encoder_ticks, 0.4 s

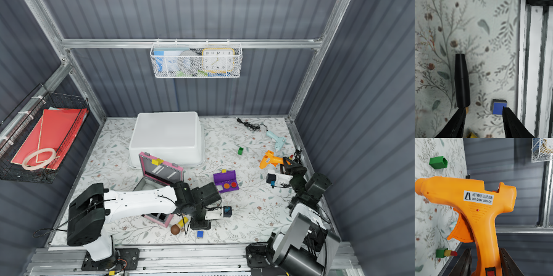R joints -37 67 16 36 -47 -94, 314 -386 163, 97 19 -15, 17 -10 98, 29. L joints -69 102 71 -45 7 22, 108 -57 74, -3 -30 -95, -100 3 2, 42. Camera -133 -60 867, 64 0 -77, -2 -100 -1
1629,2811,2231,2459,1513,976,29,1258,3205,2855,1540,2131,2294,42

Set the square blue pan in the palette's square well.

1629,2811,2231,2459,1513,976,0,1230,3174,2822,1492,2105,2312,42
